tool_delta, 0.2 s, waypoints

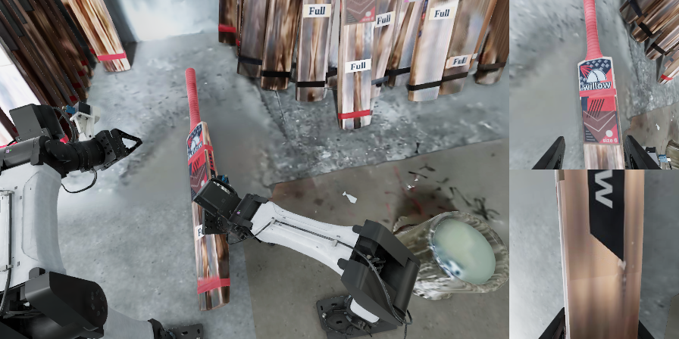R -111 704 191, -43 89 16, 90 41 13, 52. L -311 545 341, 40 69 60, 82 -56 10, 58. Camera 783, 0 89 45, 100 0 0

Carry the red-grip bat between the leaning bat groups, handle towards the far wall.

R539469503517503497461 L483494458519506512499
